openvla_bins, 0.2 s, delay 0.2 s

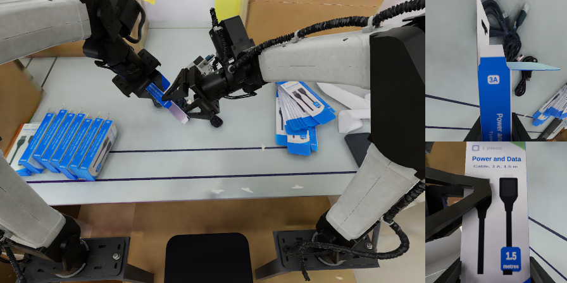R -86 -84 545, -86 33 39, 51 47 72, 62. L -141 -123 583, 32 34 89, 70 -72 2, 25. Camera 554, 2 -55 -83

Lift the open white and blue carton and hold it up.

128 127 128 129 128 129 160 128 129 129 128 127 128 47
